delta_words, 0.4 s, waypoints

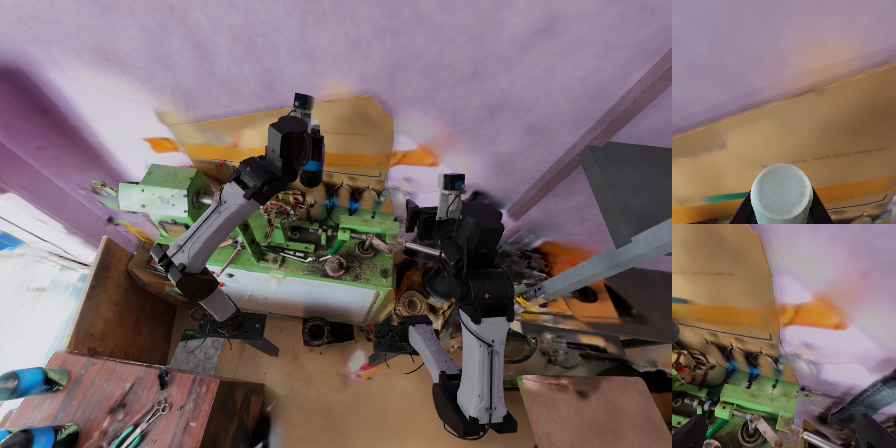R 224 518 363, -9 36 93, 100 0 10, 93. L -50 485 562, 23 23 95, 97 3 -24, 26. Camera 1033, 2 86 51, 100 -2 0

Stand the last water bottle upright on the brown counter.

R right 0 tipaway 0 open 1 L left 85 up 83 near 105 tipnear 1 cw 9 tipright 1 close 26
